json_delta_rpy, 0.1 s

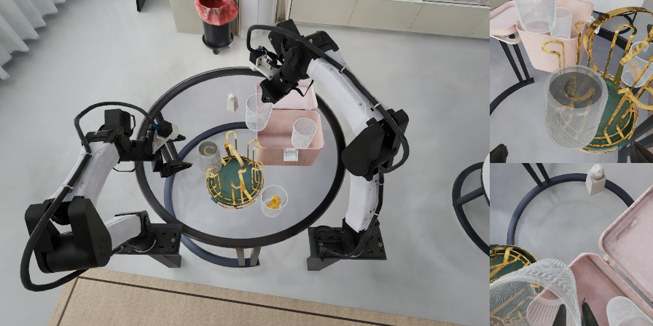R 375 -48 234, 24 36 -90, 72 -69 -8, 10. L 218 188 176, 26 -87 -43, -96 -29 1, 91. Camera -182 8 833, 49 0 -87, 2 -100 1

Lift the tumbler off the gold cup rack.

{"right": {"position": {"x": -4.2, "y": -11.0, "z": -6.8}, "rotation": {"roll": -1.7, "pitch": 0.0, "yaw": 0.2}, "grip": 0.00}}
